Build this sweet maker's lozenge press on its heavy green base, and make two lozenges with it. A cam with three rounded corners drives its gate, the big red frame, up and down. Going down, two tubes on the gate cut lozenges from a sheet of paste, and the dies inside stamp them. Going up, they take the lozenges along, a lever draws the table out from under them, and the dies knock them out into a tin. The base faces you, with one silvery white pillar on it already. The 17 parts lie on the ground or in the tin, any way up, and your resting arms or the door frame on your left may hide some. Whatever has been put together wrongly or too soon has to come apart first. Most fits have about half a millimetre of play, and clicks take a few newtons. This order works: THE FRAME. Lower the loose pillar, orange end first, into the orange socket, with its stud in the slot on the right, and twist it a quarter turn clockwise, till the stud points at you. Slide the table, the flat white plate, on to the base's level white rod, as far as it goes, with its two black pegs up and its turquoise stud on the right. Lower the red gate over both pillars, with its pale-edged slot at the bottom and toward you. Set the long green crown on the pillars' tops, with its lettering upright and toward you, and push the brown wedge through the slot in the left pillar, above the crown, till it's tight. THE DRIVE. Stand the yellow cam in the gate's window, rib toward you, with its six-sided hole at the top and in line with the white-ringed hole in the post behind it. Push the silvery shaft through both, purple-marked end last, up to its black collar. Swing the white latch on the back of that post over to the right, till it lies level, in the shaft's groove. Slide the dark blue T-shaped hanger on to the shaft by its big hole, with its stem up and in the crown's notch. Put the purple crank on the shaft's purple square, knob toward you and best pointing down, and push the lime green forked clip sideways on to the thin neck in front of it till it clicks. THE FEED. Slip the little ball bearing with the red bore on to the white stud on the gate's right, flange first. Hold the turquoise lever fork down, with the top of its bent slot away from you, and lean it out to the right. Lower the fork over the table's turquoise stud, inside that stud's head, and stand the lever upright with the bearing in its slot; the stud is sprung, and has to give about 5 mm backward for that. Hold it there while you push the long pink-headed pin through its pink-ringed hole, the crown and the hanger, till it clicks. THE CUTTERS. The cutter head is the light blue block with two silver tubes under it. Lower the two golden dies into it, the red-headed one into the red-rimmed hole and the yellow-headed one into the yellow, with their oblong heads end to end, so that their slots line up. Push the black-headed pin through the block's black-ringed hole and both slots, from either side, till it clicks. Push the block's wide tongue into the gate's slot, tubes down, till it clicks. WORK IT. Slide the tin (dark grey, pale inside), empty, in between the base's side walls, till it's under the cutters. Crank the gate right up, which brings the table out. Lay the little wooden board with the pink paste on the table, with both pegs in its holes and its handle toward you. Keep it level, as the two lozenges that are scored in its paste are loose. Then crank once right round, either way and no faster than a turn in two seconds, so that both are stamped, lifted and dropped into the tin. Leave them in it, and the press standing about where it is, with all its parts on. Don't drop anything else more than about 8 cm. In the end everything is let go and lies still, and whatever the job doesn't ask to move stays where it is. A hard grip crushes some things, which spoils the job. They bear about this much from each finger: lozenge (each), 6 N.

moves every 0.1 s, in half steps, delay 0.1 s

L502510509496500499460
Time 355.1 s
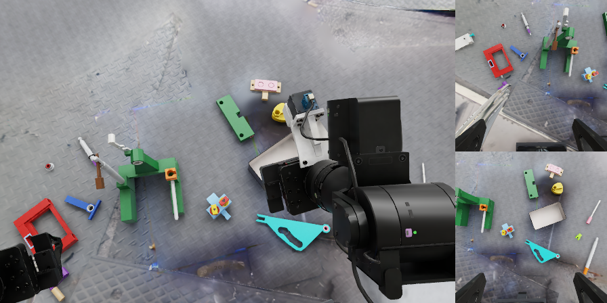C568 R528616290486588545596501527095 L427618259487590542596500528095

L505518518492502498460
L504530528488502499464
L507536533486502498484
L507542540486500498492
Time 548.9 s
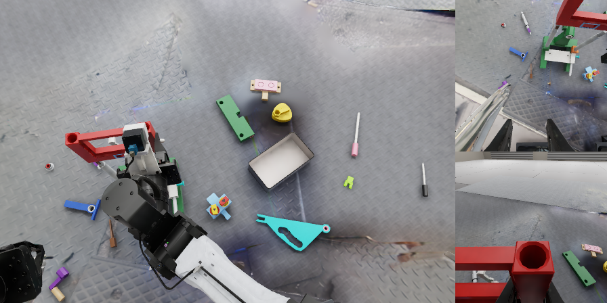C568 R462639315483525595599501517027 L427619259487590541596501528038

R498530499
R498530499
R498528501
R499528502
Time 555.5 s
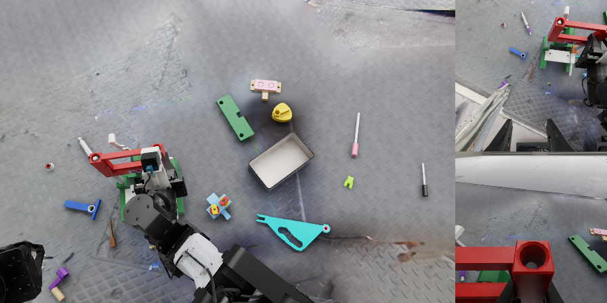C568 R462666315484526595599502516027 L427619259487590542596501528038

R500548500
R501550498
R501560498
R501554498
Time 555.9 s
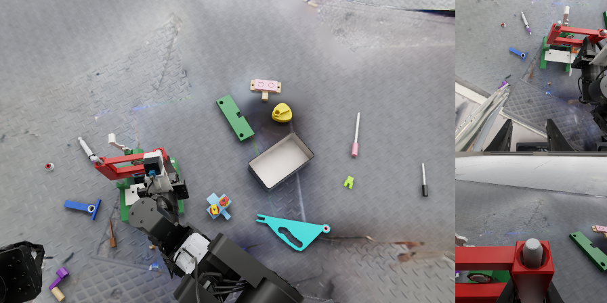C568 R462673315483526595599501517027 L427619259487590542596501528038

R502544499
R502534499
R502530499
R502528499
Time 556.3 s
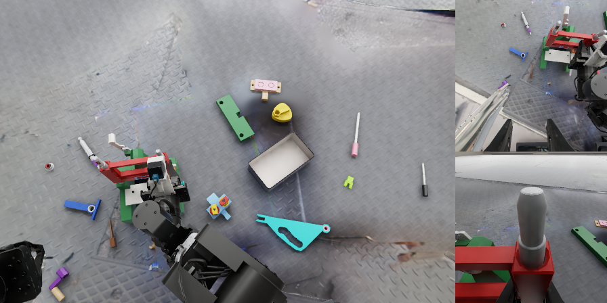C568 R462679315483526595599501517027 L427619259487590542596501528038

R502532499
R502532499
R502528499
R502528499
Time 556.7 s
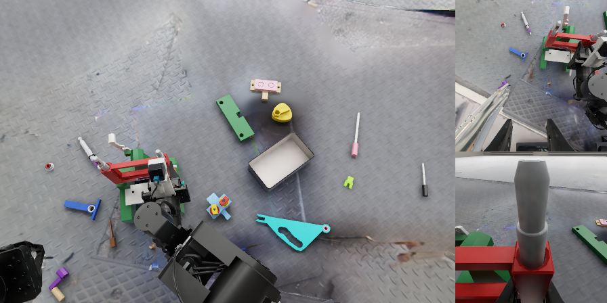C568 R462681315483525595599501517027 L427619259487590542596501528038

R502528499
R502530499
R503532497
R503530497
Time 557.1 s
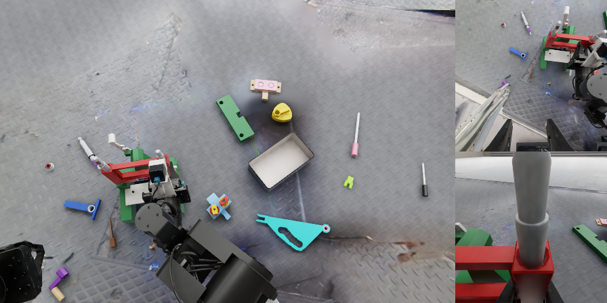C568 R462682315483524596599501517027 L427619259487590542596501528038

R503528497
R503526497495500496490
R503526497495500496490
R503526497495500496490
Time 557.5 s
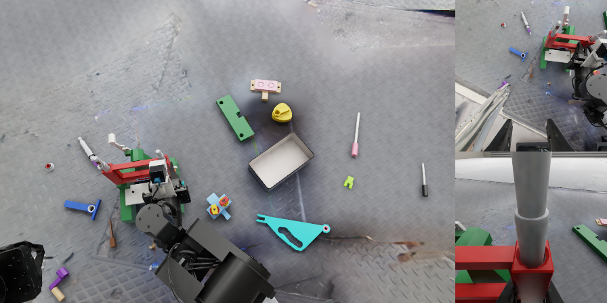C568 R462682315483524596599501517027 L427619259487590542596501528038

R503524497495500496490
R503522497495500496490
R503522497493500496490
R503522497493500496490
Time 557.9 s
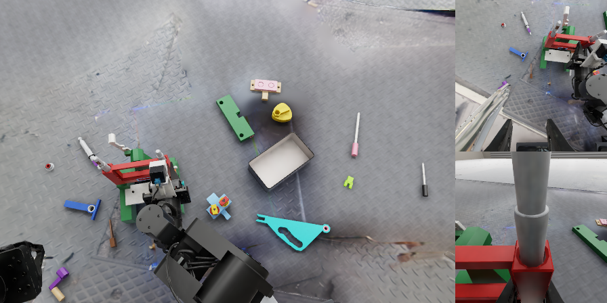C568 R462682315484523596599502517027 L427619259487590542596501528038

R503522497493500496490
R503522497493500496490
R503520497493500496490
R503520497493500496490
R503520497493500496490
R503520497495500496490
R503520497495500496490
R503520497495500496490
R503520497493500496490
R503520497493500496490
R503514497495500495490
R503508497499500496490
R503512497
R503516497
R503518497497500495490
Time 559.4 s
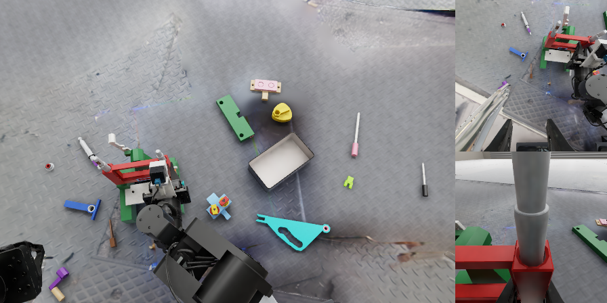C568 R462683315484523596599502516027 L427619259487590542596501528038

R504522495495500495490
R504524495495500495490
R504528495493500494490
R505526495493500494490
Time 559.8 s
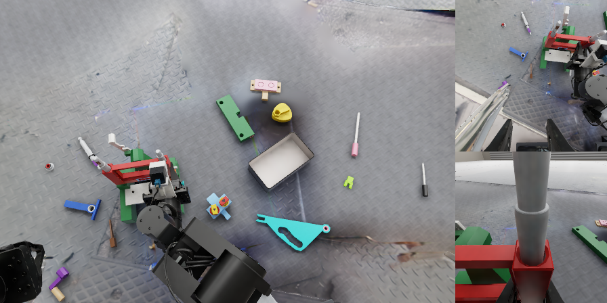C568 R462683315484522596599501516027 L427619259487590542596501528038

R504526495493500494490
R504528495493500494490
R504528495493500494490
R504526495493500494490
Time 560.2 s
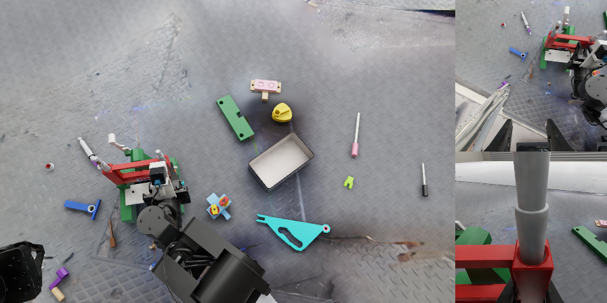C568 R462683315484521596599501516027 L427619259487590542596501528038

R504526495491500493490
R505528495491500493490
R505526495491500493490
R504526495493500494490
R504526495493500494490
R504526495493500494490
R505526495491500493490
R505528495491500493490
R503520497495500495490
R501510496497500495490
R503516497497500495490
R503520497495500495490
R505522495496500493490
R505526495496500493490
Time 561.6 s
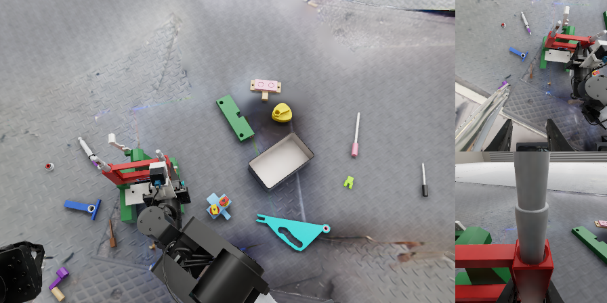C568 R462683315484521597599501516027 L427619259487590542596501528038

R505530495494500492490
R506534493494500492490
R506532493492500491490
R504532493492500491490
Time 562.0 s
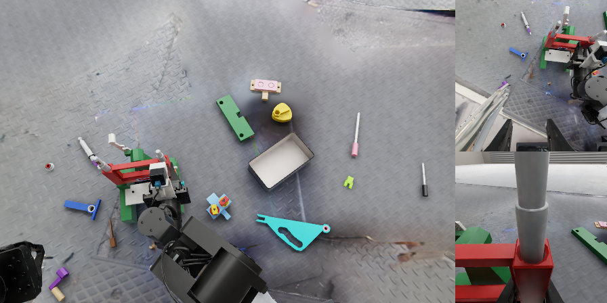C568 R462682315484519597599501516027 L427619259487590542596501528038

R504530495491500493490
R505530495491500493490
R505530495491500493490
R505530495491500493490
R504530495491500493490
R504530495491500493490
R504530493491500493490
R505530495491500493490
R505530495491500493490
R505530495491500493490
R504530495491500493490
R503518497495500496524
R502506499498500499524
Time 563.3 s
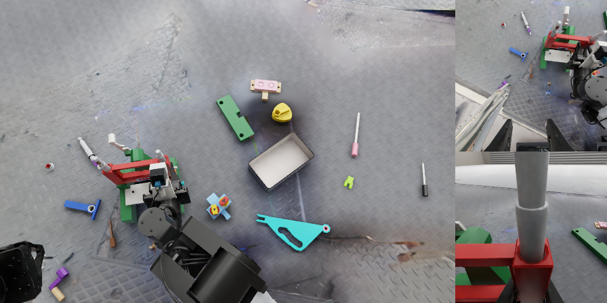C568 R462683315484519597599501516028 L427619259487590542596501528038

R502506499499500498521
R498480501
R499478504
R499478504
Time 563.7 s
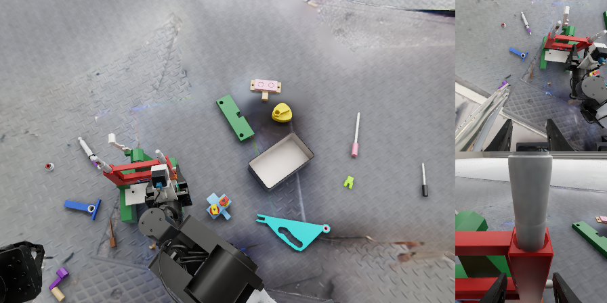C568 R463687314484523596599500516050 L427619259487590542596501528038

R499478504
R499478504
R499478504
R499478504
R498480501
R498480501
R498480501
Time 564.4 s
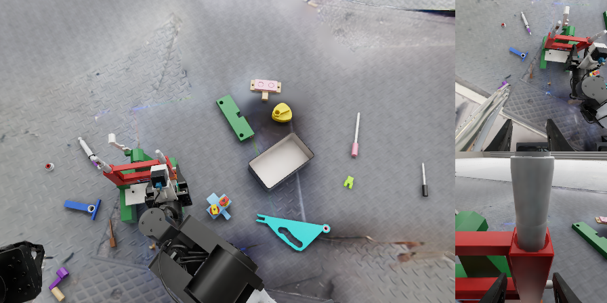C568 R463687314484523596599499517050 L427619259487590542596501528038

R497480503505500505500
R497482503505500505500
R497484503505500505500
R497486503503500505500
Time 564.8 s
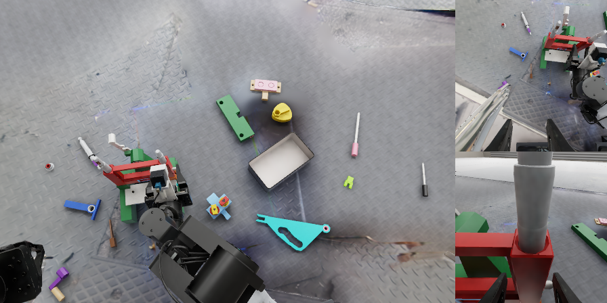C568 R463686314484523596599498517050 L427619259487590542596501528038

R497488503503500505500
R498490501
R499496502
hold
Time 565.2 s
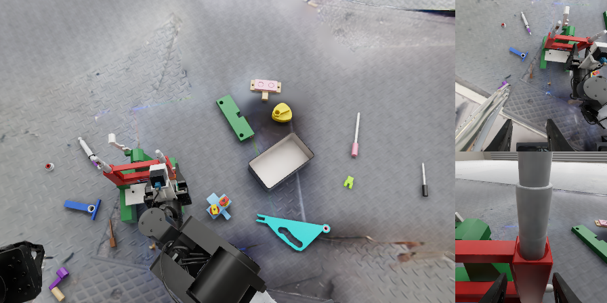C568 R462684314484521596599499517050 L427619259487590542596501528038

hold
hold
hold
hold
R503494482499502502500 L500500500500500500515
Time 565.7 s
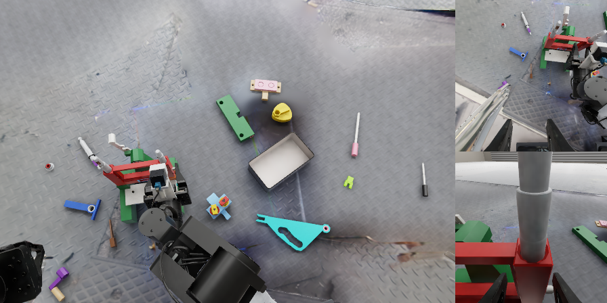C568 R462684314483521596599500517050 L427619259487590542596501528038

R507488462 L500500500498500499515
R509480446503502503500 L500500500498500499508
R509474440505504505500
R526458453497504503500 L515518506498512499500
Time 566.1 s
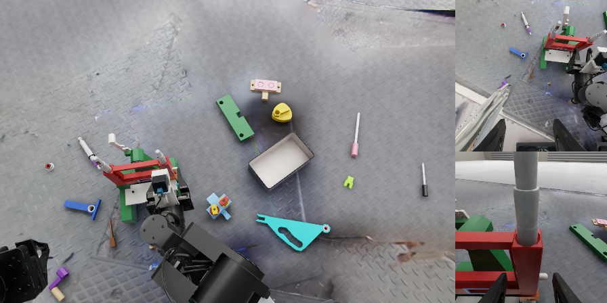C568 R464683309483521596598500518050 L427619259487590542596501528053

R548446470487504501500 L529536515498522501500
R561436482482504499500 L542552520496530501500
R565446485475500493500 L547554526497536503500
R566474481467498484500 L544546529501536504500
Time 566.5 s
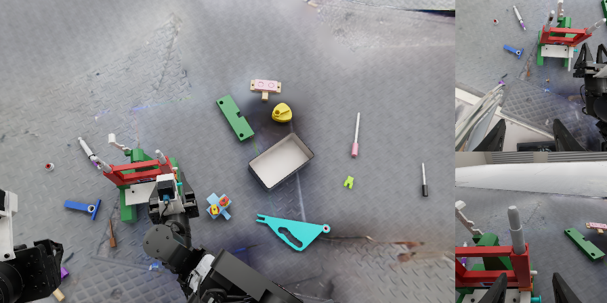C568 R469669305482521596598505517050 L431625260491592539598501520053

R567492476460494478500 L544544529503536503500
R548516476464494479500 L533530524503528503500
R549520473463494477500 L535530524503530503500
R552518471461492476500 L538534526503532503500
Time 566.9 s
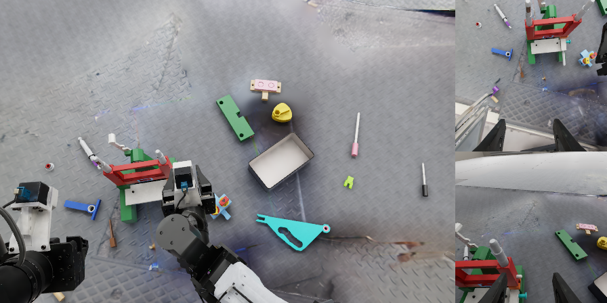C568 R478658304482530594598506517050 L436632263496592538600503505053

R562494472460492478500 L547548526502536501500
R545488480471494485500 L536536521502528501500
R541484479468494487500 L535534523504528501500
R545492473463492483500 L538536526504532501500
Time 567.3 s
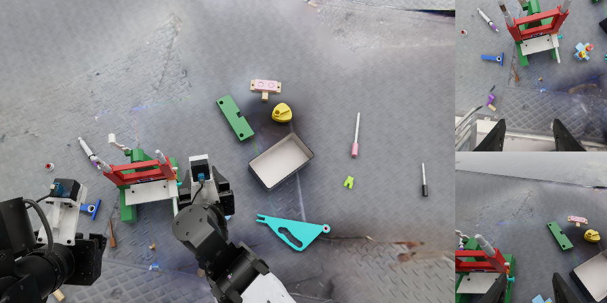C568 R487652301482541589598504519050 L441638265500593538600504492053

R560476473461492483500 L549550526500536500500
R543478475471492485500 L538540521500530500500
R541480472469490485500 L539542524500530500500
R547488468466490482500 L541548524500532500500
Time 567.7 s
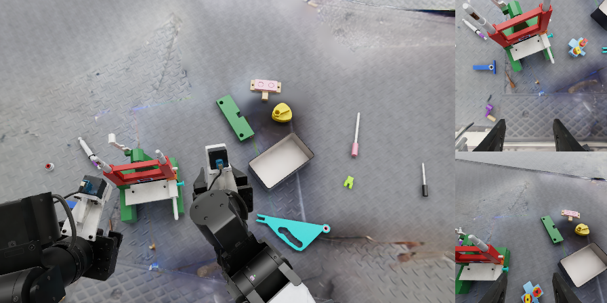C568 R495645300482551584598504519050 L446643268504593538597505478053

R559472469463490483500 L549556524498536499500
R543474473473490486500 L538546519496528499500
R540474468470488487500 L538544521498530499500
R543478465465488486500 L541546522498532499500
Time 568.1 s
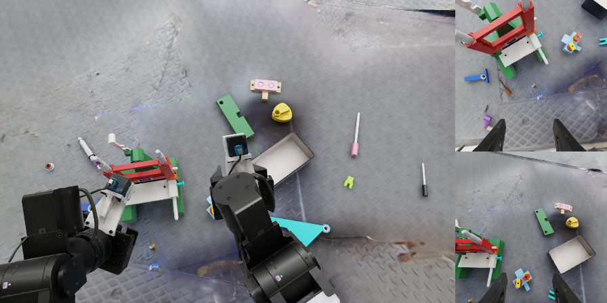C568 R504638298484561578598502519050 L451649271508593535594506465053

R556464464463488485500 L552558523496536499500
R540474470470488487500 L541548516497530497500
R537484465466486486500 L541548516499530498500
R540488462460486487500 L543546516499532498500
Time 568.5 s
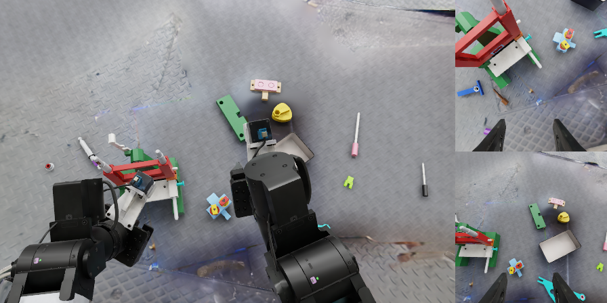C568 R512629296485568571598501520050 L457656274512594533588506452053

R552468463460488487500 L552556521496536499500
R537476467469488491500 L544548515496530499500
R534482460467486491500 L542550512496530499500
R539484457461484491500 L542550512499532498500
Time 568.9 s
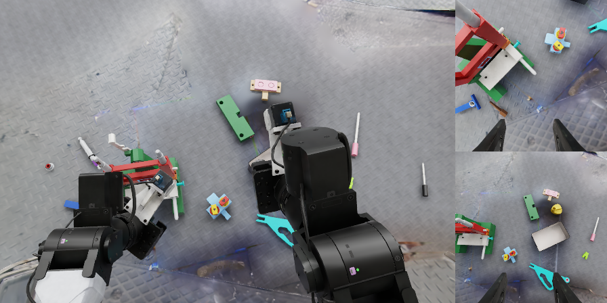C568 R520621294487576563598500521050 L462662278515594530581506441053

R550466462459486490500 L551558517497536497500
R533478464467486493500 L541550510495530496500
R509504461472486496500 L549554512494534498500
R494524463475488499500 L554560515496540499500
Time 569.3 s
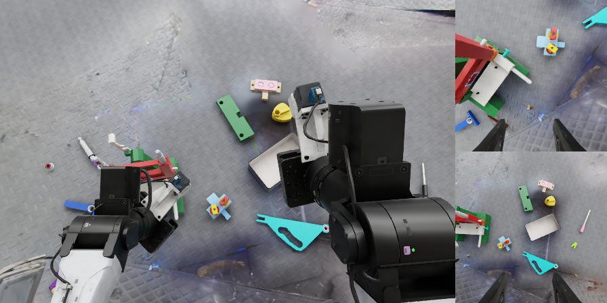C568 R528613293489583555597498522050 L467669280518595526572505431053

R491520474482490499500 L554556513496538499500
R492514483487492501500 L555560518496540499500
R493510490490494499500 L558558523499542498500
R494508492492496500500 L554548522499538498500
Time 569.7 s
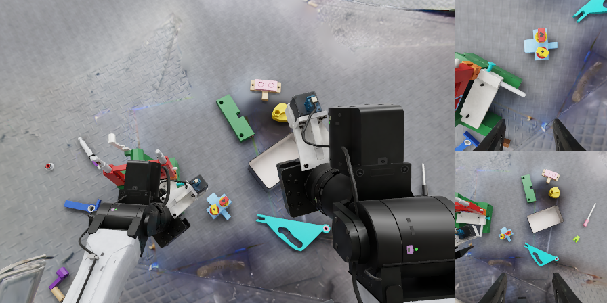C568 R528615290487586549597499526050 L473678283520596520559504419053

R495504496 L556550522499540498500
L554544522499538498500
L552546521499538496500
L540534512497528495500
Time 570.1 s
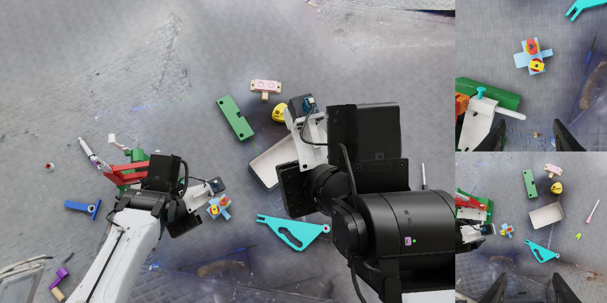C568 R528616289487588546596500527050 L480685287522596515544504410053

L534530505497524495500
L534524505497522497500
L536528504497524497500
L534528499495522496500
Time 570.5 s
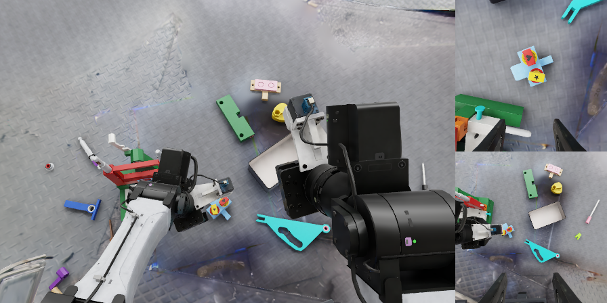C568 R528616289487588546596500527050 L484689290523596513535504406053

L528526496495518496500
L524524495495516496500
L526522495495516496500
L526522495493516496500
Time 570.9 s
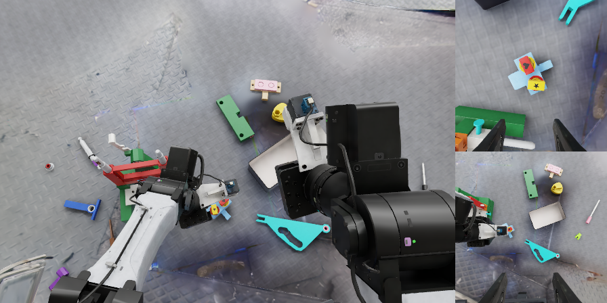C568 R528616289487588546596500527050 L486692291523597511528504404053

L526522495493514496500
L521518491493512496500
L518514487493510496500
L517512484493508496500
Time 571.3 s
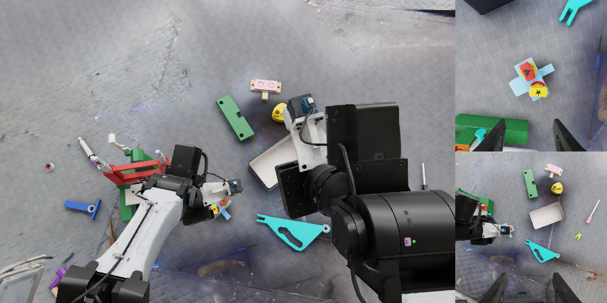C568 R528616289487588546596500527050 L487694292524597510525504403053

L515512485493506496500
L515512485493506496500
L512510487493506496500
L509506492497504497500
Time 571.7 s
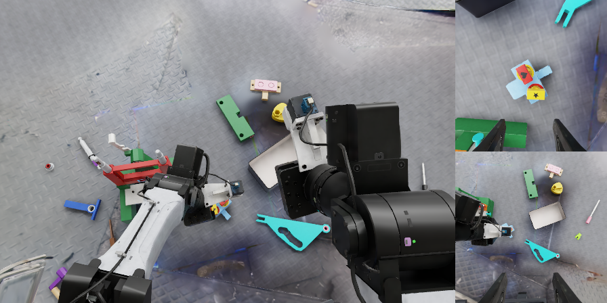C568 R528616289487588546596500527050 L489695291525596509523503403053

L505502495
L501500496
hold
hold
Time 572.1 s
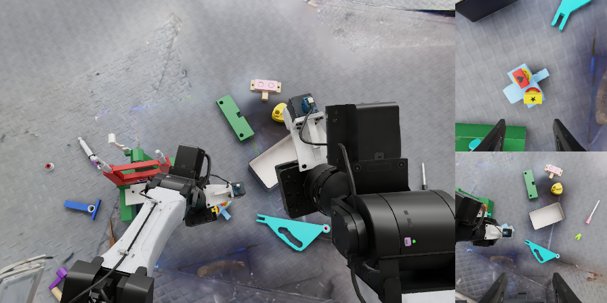C568 R528616289487588546596500527050 L490695291526596508521502402053

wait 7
L503512497
L507526496497500503500
L511536497
L511542499498500506500
L506534502
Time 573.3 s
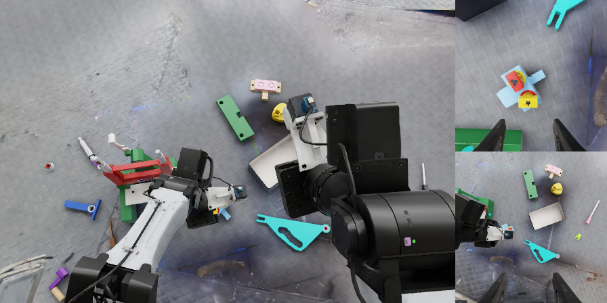C568 R528616289487588546596500527050 L491698289526596505520500402053

L503530505
L502526509
L502528507
L501528504
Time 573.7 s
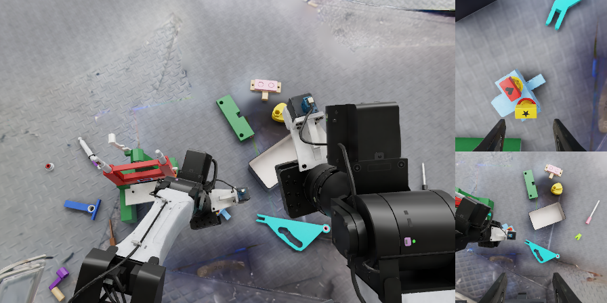C568 R528616289487588546596500527050 L492701289525597505519500402053

L501528504
L501528504
L501524504
L499518504
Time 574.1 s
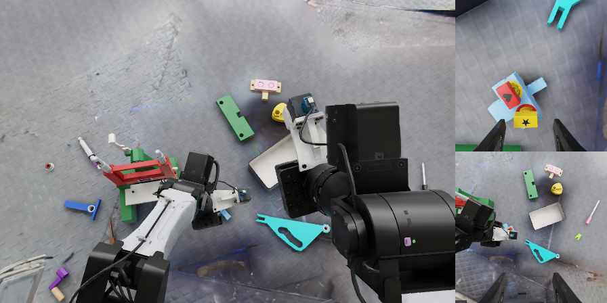C568 R528616289487588546596500527050 L493704290525597505519500402053

L497512503
L497512503
L495512503
L496512501
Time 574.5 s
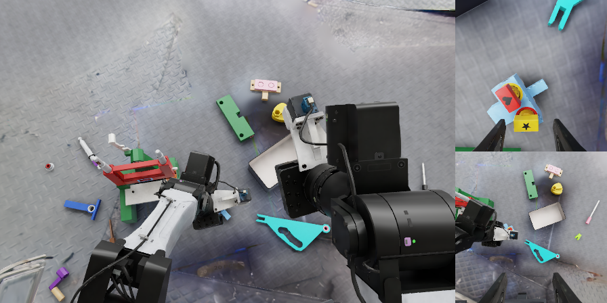C568 R528616289487588546596500527050 L493705290525597505519501402053

L496510501
L498506499
hold
hold
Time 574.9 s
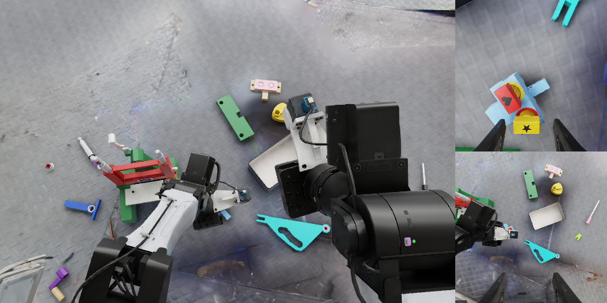C568 R528616289487588546596500527050 L492706290524597506520501402053

L500500500500500500460
L500500500500500500460
L500500500500502500466
L500500500500502500475
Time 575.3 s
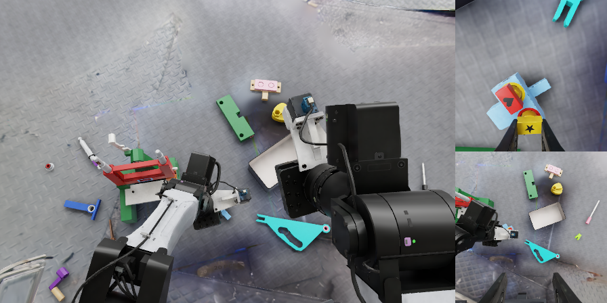C568 R528616289487588546596500527050 L493706290524597506521501402025

L500500500500502500475
L500500500500502500475
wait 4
L501494502
L499488502
L501482502
L501476502
L501466502
L501458502
L501450504
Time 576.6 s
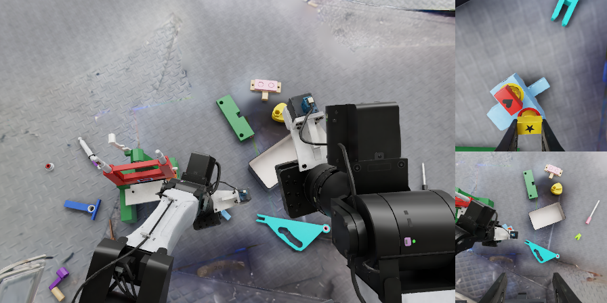C568 R528616289487588546596500527050 L492706289523597505520500402025

L502442507
L504434509505500497490
L503430511507500498490
L503416511507500498490
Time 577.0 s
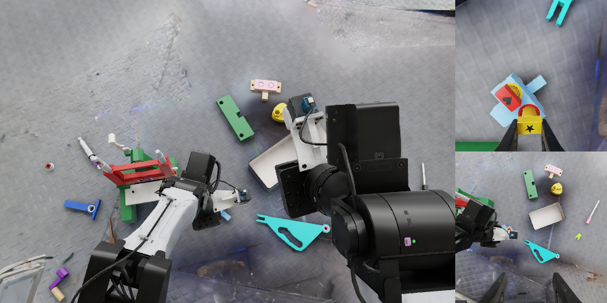C568 R528616289487588546596500527050 L492703289523597503520498402025

L503406511507500498490
L503418511507500498490
L502436509507500498490
L501458502
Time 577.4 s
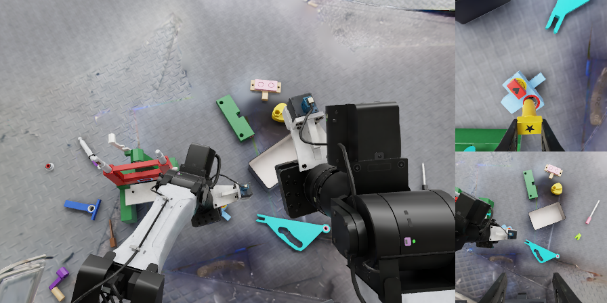C568 R528616289487588546596500527050 L492696290523597504520499402025

L501466502
L500466506507500498490
L502466507507500498490
L502468509507500498490
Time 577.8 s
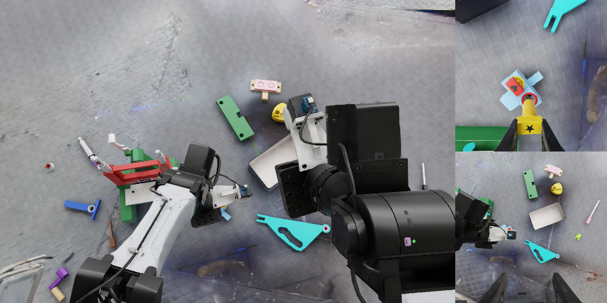C568 R528616289487588546596500527050 L492694289523597503520498402025

L502476509507500498490
L502488507
hold
hold
